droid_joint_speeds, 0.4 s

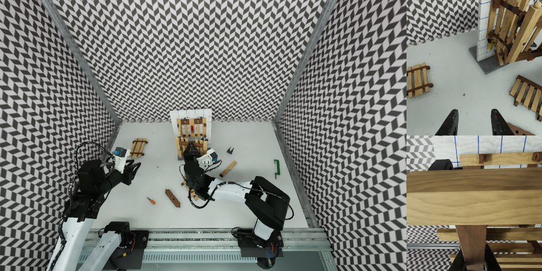R joints 59 96 54 45 55 89, 345 3 262, 100 7 1, 1 1 -100, 14. L joints -1 37 47 -37 19 11, 244 239 268, 82 -36 -45, -41 -91 0, 32. Camera -113 -59 887, 63 1 -77, 0 -100 -1

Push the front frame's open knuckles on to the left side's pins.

[0.00, -0.01, -0.02, 0.02, -0.02, 0.00, 1.00, 0.00, 0.00, 0.00, 0.00, 0.00, 0.00, 0.66]
